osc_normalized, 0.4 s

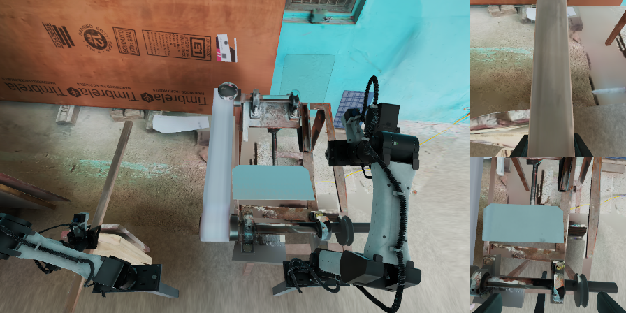R 279 -349 1171, 48 2 -87, 3 -100 0, 76. L 207 528 733, 77 -11 -62, -11 -99 3, 34. Camera -104 -21 1804, 51 -3 -86, -3 -100 2

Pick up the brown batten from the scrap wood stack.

[0.016, 0.112, -0.054, 0.010, -0.012, 0.150, -0.24, 0.077, -0.057, 0.265, -0.011, -0.021, -0.096, 1.00]
